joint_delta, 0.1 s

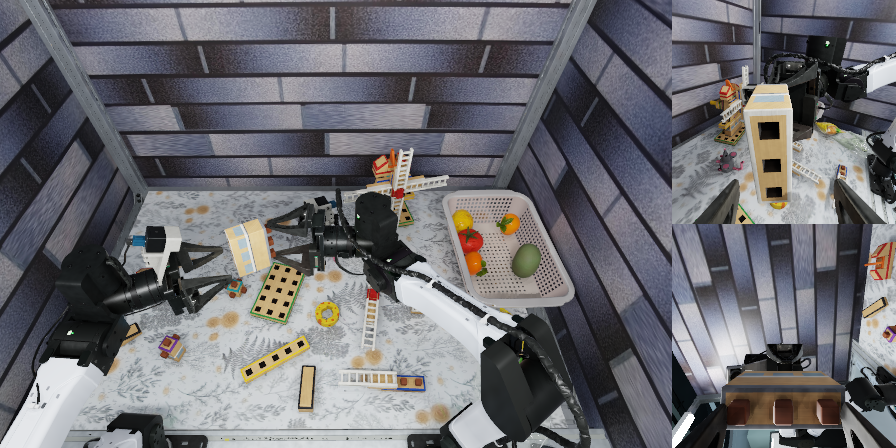R joints 33 88 66 21 -54 96, 290 47 333, 5 100 -1, -12 -1 -99, 77. L joints -4 48 45 -3 61 -1, 235 141 335, 42 -91 -5, -90 -42 10, 66. Camera -120 -59 874, 64 0 -77, 0 -100 0

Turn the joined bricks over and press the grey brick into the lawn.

R500500500501500500458 L454530513523441486501
